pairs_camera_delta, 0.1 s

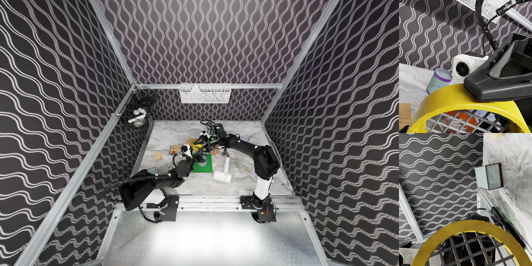R -14 95 794, -93 35 9, 31 65 69, 85. L -19 102 793, 38 -75 53, 81 0 -59, 79. Camera 887, -1 -63 -78

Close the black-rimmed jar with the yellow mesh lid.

R: grip=-19 | L: position x=-1 y=+0 z=+0 rotation rx=+0.1 ry=+0.3 rz=-0.2 grip=-10
